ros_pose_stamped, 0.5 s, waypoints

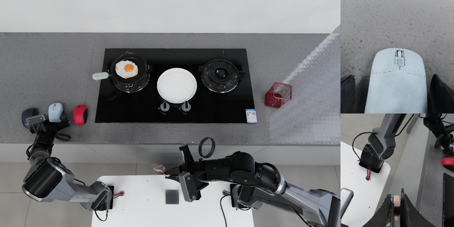R 56 10 235, 0 84 -55, 90 24 36, 5. L 331 514 20, 87 15 -47, 18 -98 1, 80. Camera -3 4 893, 36 0 -93, -1 -100 -1
right_pose: {position: {x: 0.0561, y: 0.0102, z: 0.2347}, orientation: {x: -0.467, y: -0.746, z: -0.402, w: 0.255}}
right_gripper: {position: 0.0053}
left_pose: {position: {x: 0.3313, y: 0.5136, z: 0.0204}, orientation: {x: -0.855, y: -0.082, z: -0.511, w: 0.041}}
left_gripper: {position: 0.0798}

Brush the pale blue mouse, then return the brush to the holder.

right_pose: {position: {x: 0.0558, y: 0.0104, z: 0.2350}, orientation: {x: -0.467, y: -0.745, z: -0.402, w: 0.255}}
right_gripper: {position: 0.0000}
left_pose: {position: {x: 0.3310, y: 0.5115, z: 0.0232}, orientation: {x: -0.854, y: -0.075, z: -0.513, w: 0.043}}
left_gripper: {position: 0.0801}
